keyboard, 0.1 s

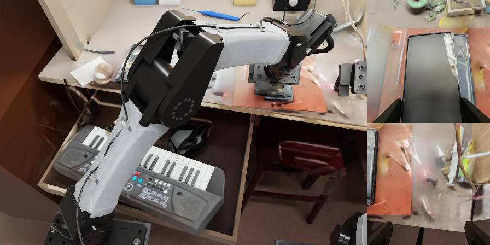R 370 470 413, 7 86 51, 99 0 -14, 91. L 193 508 512, 7 79 61, 99 2 -14, 73. Camera 560, -6 81 58, 100 8 0

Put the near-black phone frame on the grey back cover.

L> x11
